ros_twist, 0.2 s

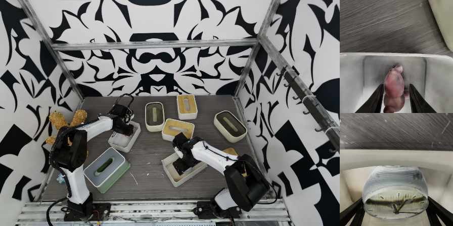R 195 -167 43, 5 3 -100, 53 -85 0, 95. L 425 172 32, 33 -12 -94, -34 -94 0, 44. Camera -133 -87 888, 63 0 -77, -1 -100 -1

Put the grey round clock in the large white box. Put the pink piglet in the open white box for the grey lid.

right_twist: {linear: {x: -0.005, y: -0.004, z: 0.139}, angular: {x: -0.02, y: 0.02, z: 0.00}}
right_gripper: {position: 0.095}
left_twist: {linear: {x: -0.006, y: 0.002, z: 0.104}, angular: {x: 0.00, y: 0.00, z: 0.00}}
left_gripper: {position: 0.043}
